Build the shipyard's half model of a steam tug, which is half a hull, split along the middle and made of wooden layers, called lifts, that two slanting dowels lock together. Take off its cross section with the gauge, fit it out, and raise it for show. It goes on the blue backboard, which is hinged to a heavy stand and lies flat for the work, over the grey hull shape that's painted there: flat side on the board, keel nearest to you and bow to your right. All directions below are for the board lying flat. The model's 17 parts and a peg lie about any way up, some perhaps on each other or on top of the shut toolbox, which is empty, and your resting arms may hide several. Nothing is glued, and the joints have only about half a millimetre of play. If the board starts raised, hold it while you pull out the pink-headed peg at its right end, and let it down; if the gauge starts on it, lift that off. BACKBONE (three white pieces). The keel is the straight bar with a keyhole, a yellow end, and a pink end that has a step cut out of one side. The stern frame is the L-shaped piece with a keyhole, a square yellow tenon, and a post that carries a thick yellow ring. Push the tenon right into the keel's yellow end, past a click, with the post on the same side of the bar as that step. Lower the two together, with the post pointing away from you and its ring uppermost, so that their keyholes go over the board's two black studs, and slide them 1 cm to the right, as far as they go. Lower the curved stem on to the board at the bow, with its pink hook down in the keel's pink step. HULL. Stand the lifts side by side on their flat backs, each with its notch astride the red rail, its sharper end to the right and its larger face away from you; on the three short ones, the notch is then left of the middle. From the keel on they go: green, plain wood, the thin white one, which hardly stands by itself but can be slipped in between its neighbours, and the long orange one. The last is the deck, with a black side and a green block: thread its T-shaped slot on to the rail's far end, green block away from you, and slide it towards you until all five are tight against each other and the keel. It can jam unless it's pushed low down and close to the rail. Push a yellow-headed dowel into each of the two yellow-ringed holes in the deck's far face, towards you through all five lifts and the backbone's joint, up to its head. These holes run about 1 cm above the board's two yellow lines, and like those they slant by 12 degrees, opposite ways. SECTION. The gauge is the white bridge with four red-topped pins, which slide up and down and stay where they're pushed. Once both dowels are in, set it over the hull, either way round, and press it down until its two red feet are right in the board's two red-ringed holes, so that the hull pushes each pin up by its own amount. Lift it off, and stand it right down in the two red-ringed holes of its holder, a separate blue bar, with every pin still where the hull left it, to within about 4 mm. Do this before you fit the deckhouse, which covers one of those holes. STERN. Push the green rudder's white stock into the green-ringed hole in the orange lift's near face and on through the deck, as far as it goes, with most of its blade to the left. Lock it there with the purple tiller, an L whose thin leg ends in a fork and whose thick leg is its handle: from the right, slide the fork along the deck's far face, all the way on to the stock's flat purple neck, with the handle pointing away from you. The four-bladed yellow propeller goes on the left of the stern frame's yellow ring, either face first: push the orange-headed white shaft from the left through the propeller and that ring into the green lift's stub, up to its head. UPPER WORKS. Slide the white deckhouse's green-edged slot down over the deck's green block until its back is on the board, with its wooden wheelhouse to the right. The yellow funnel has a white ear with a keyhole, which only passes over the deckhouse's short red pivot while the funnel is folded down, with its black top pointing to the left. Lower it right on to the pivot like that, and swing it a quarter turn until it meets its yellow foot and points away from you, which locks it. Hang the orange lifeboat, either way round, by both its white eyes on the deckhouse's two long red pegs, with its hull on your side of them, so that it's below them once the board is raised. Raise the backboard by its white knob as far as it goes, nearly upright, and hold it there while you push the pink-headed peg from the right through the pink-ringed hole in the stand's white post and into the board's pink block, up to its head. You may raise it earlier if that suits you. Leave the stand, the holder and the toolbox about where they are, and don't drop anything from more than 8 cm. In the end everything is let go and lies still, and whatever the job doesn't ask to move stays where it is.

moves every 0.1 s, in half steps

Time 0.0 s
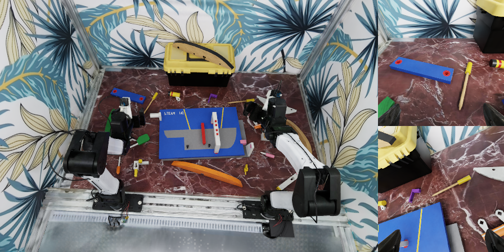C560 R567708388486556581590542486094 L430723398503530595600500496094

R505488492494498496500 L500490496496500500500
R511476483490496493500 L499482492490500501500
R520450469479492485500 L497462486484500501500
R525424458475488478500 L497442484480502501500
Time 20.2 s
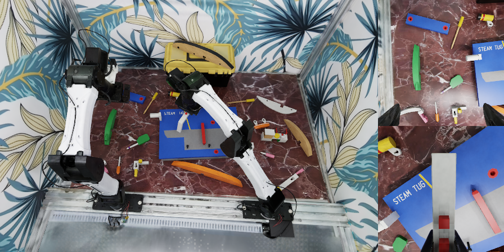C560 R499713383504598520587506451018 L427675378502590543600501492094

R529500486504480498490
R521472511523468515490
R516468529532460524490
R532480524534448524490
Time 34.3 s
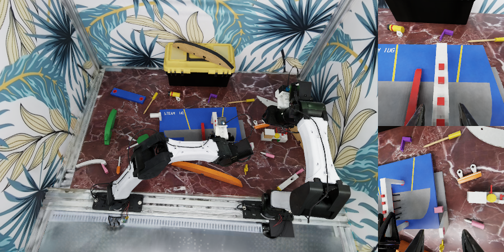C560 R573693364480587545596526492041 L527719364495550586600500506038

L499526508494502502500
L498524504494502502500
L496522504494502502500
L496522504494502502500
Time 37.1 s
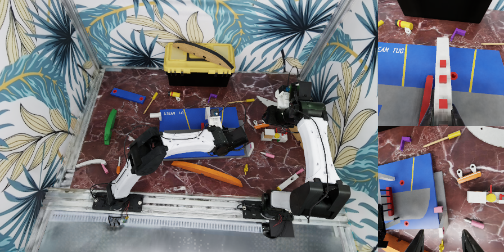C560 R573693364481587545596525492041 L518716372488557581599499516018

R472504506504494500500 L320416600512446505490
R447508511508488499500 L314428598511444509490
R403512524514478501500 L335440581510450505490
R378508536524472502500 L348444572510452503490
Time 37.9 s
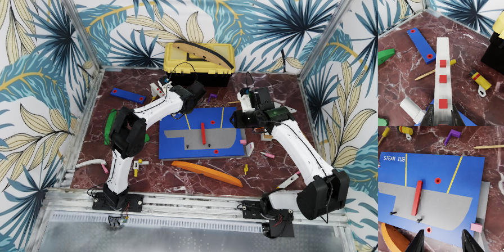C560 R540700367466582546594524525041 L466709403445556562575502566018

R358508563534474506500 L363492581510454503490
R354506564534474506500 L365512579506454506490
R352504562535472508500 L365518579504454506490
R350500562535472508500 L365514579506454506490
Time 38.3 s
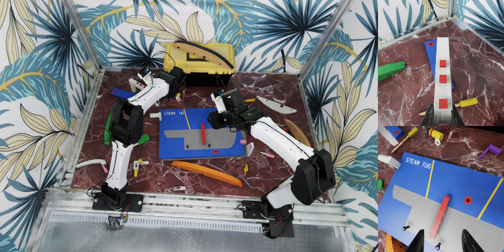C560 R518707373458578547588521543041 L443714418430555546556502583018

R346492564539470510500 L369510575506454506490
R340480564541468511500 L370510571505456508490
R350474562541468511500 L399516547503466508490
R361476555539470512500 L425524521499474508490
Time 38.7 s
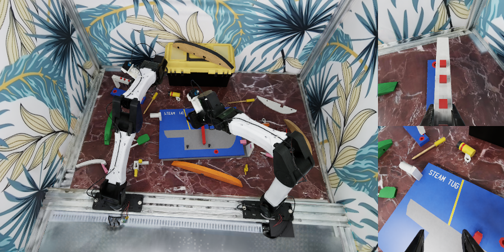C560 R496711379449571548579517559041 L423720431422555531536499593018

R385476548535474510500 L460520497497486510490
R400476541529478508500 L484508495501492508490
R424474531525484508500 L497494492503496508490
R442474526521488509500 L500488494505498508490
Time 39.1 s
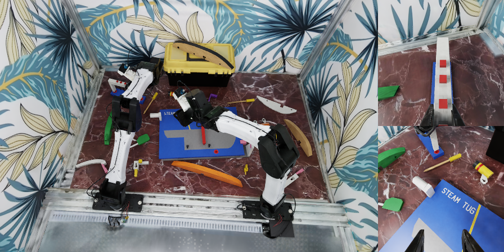C560 R484711383443566549573512568041 L419724431421555526532502595018

R461476517514490507500 L500486496505498508490
R471478516512494505500 L500484496505498508490
R475480514510494505500 L502476498505498508490
R477482512510496505500 L502476498505498508490
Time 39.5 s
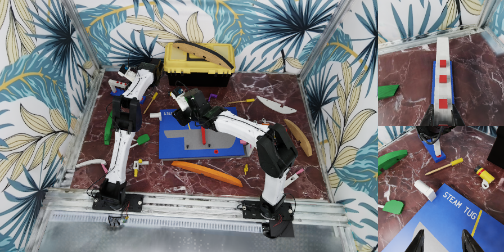C560 R482711384442565550571511569041 L419725431420555526532502595018

R477484512508496505500 L500476498505498508490
R477482512508496505500 L500484498502500506490
R481486509508496505500 L502492498
R488490505506498504500 L504496498
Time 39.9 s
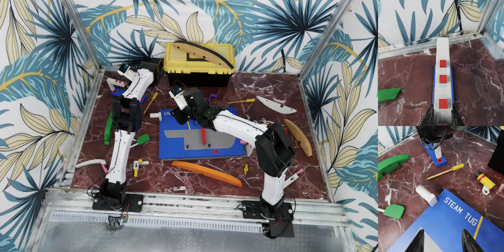C560 R480709385440562551570510570041 L419723431419552526531501595018

R494494500 L504496498
R498500500
hold
L498494500
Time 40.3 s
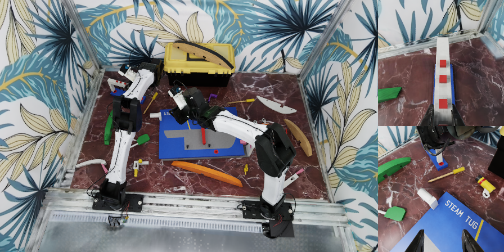C560 R479708385440561552570509571041 L419723431418552526532503595018

R502504500 L498492502
L500490502
R502504500 L500490502
L500490502
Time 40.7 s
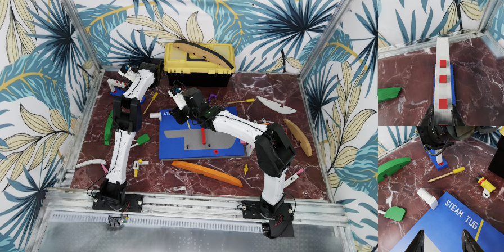C560 R479708385440561552570509571041 L419724430418552526532503595018

L500490502
L500490502
L500494502
hold
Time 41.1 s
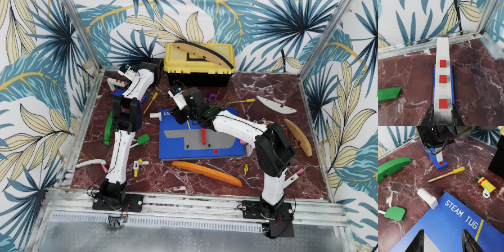C560 R479708385440561552570509571041 L419722431419552526532501595018

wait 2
L504504502
L508506503502502498490
L508506503
L508506501
L506506500
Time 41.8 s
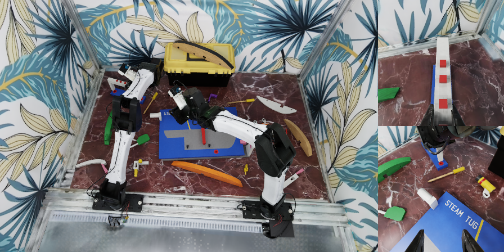C560 R479708385440561552570509571041 L419723431419552527532500595018

L506506498
L506504498
L506504498
L506504500
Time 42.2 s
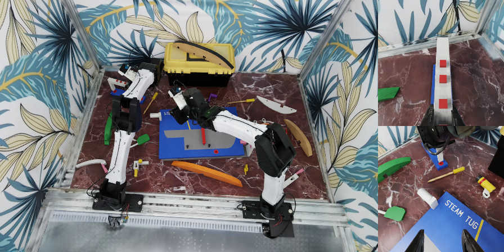C560 R479708385440561552570509571041 L420723431419552528532500595018

L504504500
L502504500
L502504500
L502504500
hold
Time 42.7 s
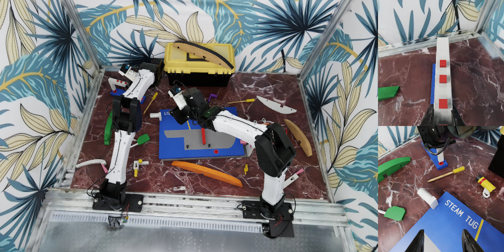C560 R479709385440561551570509571042 L420723431419552528532500595018

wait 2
L496504498
L492506499500498500490
L492510499
L492508501
L494510500
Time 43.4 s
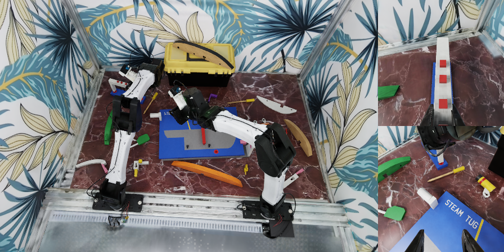C560 R479709385440561551570509571042 L420724431419552527532501595018

L494510500
L494510500
L494512500
L494510500
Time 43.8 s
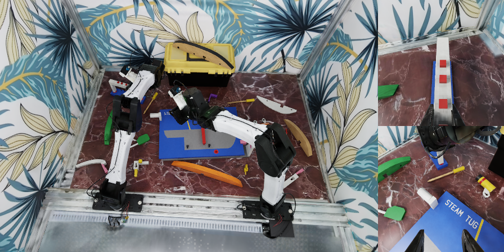C560 R479709385440561551570509571042 L420725431419552527532501595018

L494510500
L494508500
L494506500
L494506500
L494506500
L494506500
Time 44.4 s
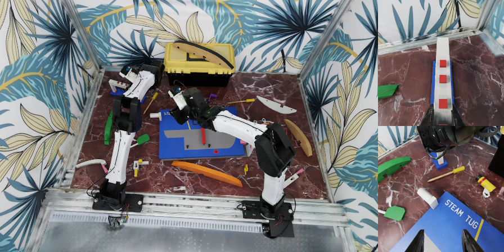C560 R479709385440561551570509571042 L420726431419552527532500595018

L496506500
L498506500
L498506500
L498506500
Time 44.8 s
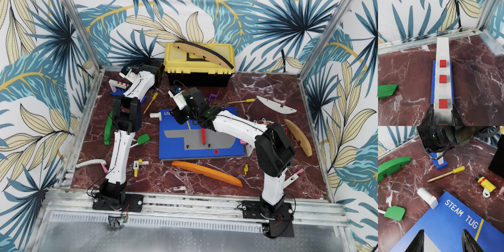C560 R479709385440561551570509571042 L420726431419552528532500595018

L498504500
L498504500
L500504500
L500504500
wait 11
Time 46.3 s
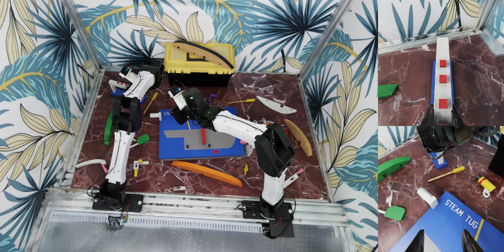C560 R479709385440561551570509571042 L420726431419552527532500595018

hold
R500500500500500500495 L500502500500500502524
R500500500500500500495 L500502500500500502524
L500502500500500502520
hold
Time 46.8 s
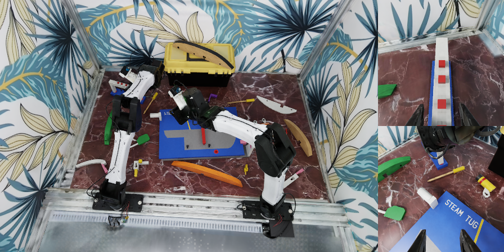C560 R479709385440561551570509571037 L420726431420552528532499595040

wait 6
R525500486492510501500 L506498496
R552500473486518501500 L512494493
R597496450476534502500 L517488491
R626470438474548504500 L523482488
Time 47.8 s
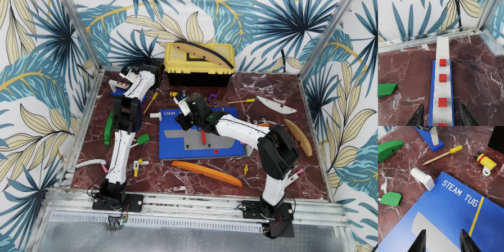C560 R488715379447569549576514564037 L421726431419552527532499595040

R644450435474558508500 L531476486
R648454434472562508500 L533474482
R652476428468562504500 L533474480
R655494424462564500500 L531476478494498502500
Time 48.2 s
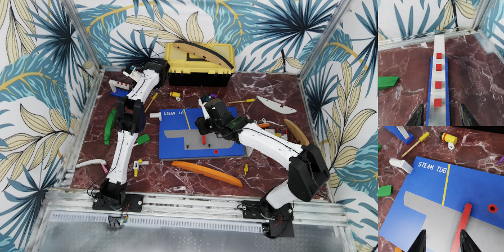C560 R510709368459575553590523537037 L426722430420552529532497595040

R657504418460564501500 L529452454476510500500
R659508416460564499500 L530428430456522497500
R659514412460562499500 L524410404437538494500
R656520410460560499500 L521382394431550486500
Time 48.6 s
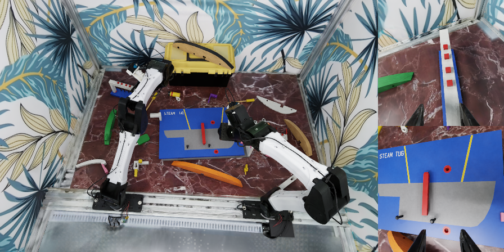C560 R534710358475584548596527503037 L430717422422557525541516590040

R654530406460560499500 L517388387435564484500
R650534402458558499500 L519412391439574484500
R644538401458554499500 L525456396445584484500
R638542401458552501500 L535480416455592479500
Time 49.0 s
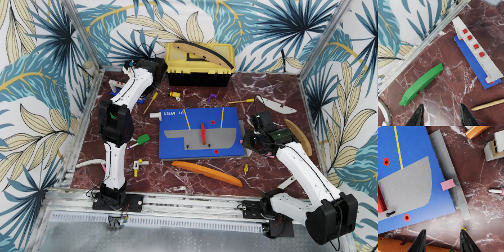C560 R560715347491592538591523465037 L430704403434570528567539563040

R632546397458548503500 L539494421459594479500
R628548398460544503500 L541490427464596476500
R622546400460540503500 L542486429466598476500
R618546404462536502500 L541486425466598476500
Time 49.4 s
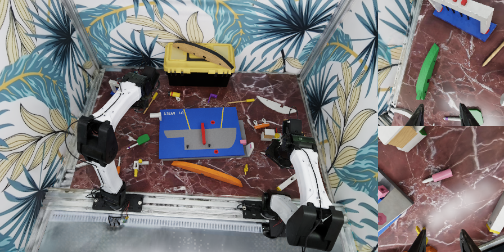C560 R585723333501598520572513432037 L432704389454582534589542519040

R603540413466528504500 L541488421466598476500
R591538424468522504500 L539492417466598476500
R570528439476514504500 L534494412464598476500
R557522452480510501500 L534494408462598476500
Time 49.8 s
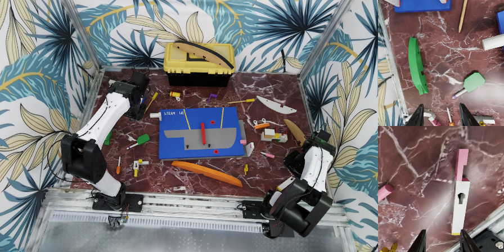C560 R601730322500600504555503417037 L436703376477592532590533472040

R540512467486504499500 L536496399462600476500
R529506476490500497500 L535500392460600477500
R515500487494496498500 L533512386462602476500
R507496492498496498500 L533520384464602474500
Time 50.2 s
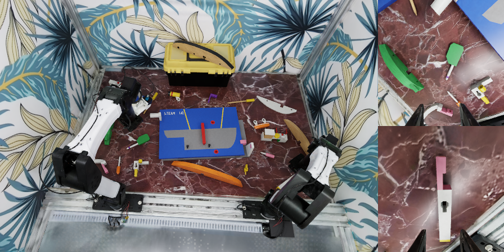C560 R605732319500600500553499415037 L438705363495598519570517430040

R502494494 L532550382472602472500
R500492494 L535570386480602467500
R498492494 L536588403492592464500
R498492494 L538590429506580462500
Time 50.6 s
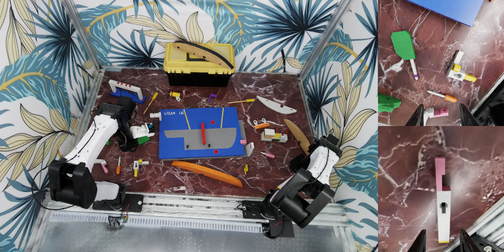C560 R606732319500600500554499416037 L439719344509600500534497406040

R498492494 L537578459514564461500
R498492494 L537562478518554463500
R498494496 L534536496518540469500
R500494498 L532522502518530473500
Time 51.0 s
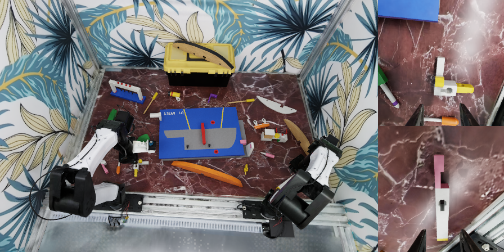C560 R605732318501600499555499416037 L440731338519598498511496401040

L528504506515520477500
L524496504513512479500
R502498504 L522490505509508481500
L522492501507506484500
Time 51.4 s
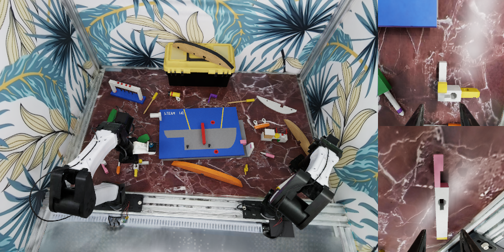C560 R605731318501600499555499416037 L441732339522598500505499400040

L520492497505504484500
L520492497505504486500
L518492497503502488500
L514494497501502490500
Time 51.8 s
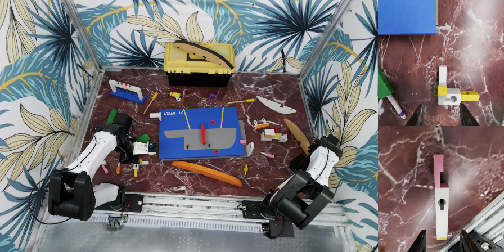C560 R605731318501600499555499416037 L443731339526596502504501400040

L508498497500500494500
L504500498
hold
hold
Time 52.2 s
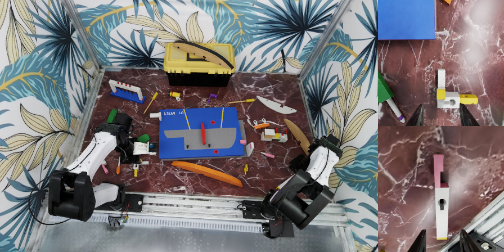C560 R605731318501600499555499416037 L444731338529596502503501400040

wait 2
R502524500
R500542500
R498556498
R496556494
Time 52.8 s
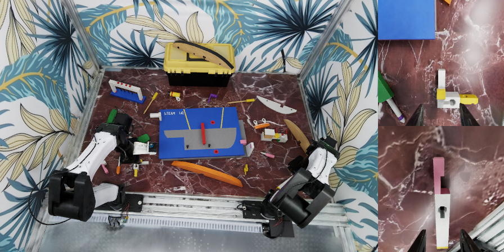C560 R606736319501600499555499416037 L444731339529596502503501400040

R498548498
R500540500502500502500
R498534498
R496530496
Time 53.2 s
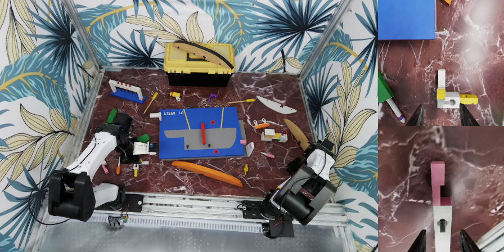C560 R606740319502600500554499416037 L444731339529596502503501400040

R494528496
R490530495
R490530495
R490528495
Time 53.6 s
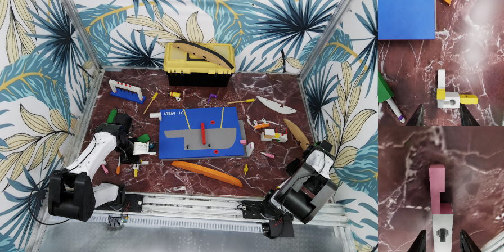C560 R607743319502600500554499416037 L444731339528596502503501400040

R490522495
R490516493
R488514493
R487514491498500506500
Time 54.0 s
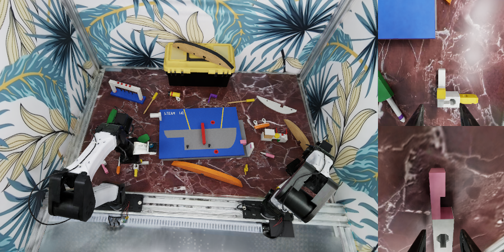C560 R607744319503600501554499416037 L444731339528596502504501400040

R485514491498500506500
R485512491496500506500
R488510493496498506500
R492506497
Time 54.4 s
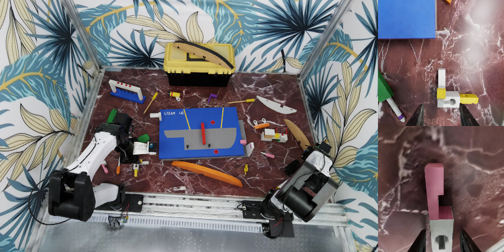C560 R606745318501600499554499416037 L443731339528596502504501400040

R494504496
R496502498
hold
hold
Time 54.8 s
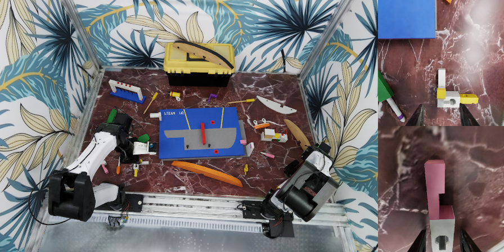C560 R606746318500600499554499416037 L443731339528596502504501400040

R498500500500500500463
R498500500500500500463
R500500500500500500482
R500498498500502500481
R500498500500500500481
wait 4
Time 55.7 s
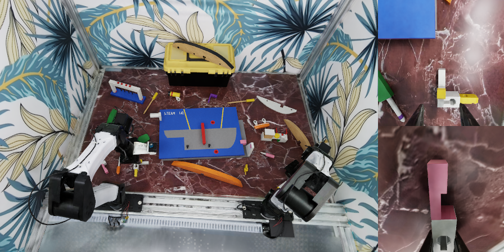C560 R606746318500600499554499416020 L443731339528596502504501400040

L506522500500500500487
L510540501500500500487
L512552501500500500493
L514548505
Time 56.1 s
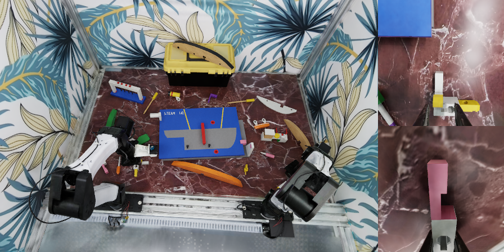C560 R606746318500600499554499416020 L444736337528596501505500400028

L515540509
L515532511
L513526509
L510524507
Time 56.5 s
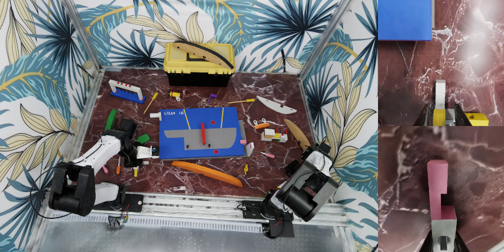C560 R606746318500600499554499416020 L445741338528596502505501400028

L510522505
L510524503
L510524501
L508520501
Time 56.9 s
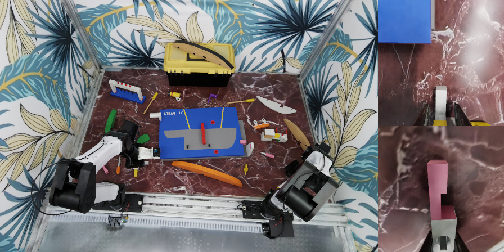C560 R606746318500600499554499416020 L446744338528596502506501400028

L506514502
L506510502
L506508498
L504508496
